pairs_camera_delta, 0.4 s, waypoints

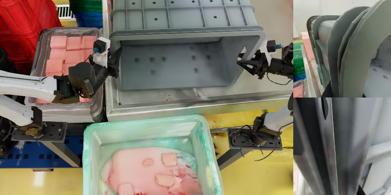R 359 -146 935, -94 -25 25, 34 -83 44, 33. L -105 -167 847, 44 -80 42, 90 40 -19, 27. Camera 938, 2 -45 -89

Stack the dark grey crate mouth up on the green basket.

R: position x=+0 y=-7 z=-17 rotation rx=+0.1 ry=-0.6 rz=+0.7 grip=-33 | L: position x=+1 y=-7 z=-18 rotation rx=+0.0 ry=+0.9 rz=+0.9 grip=-27
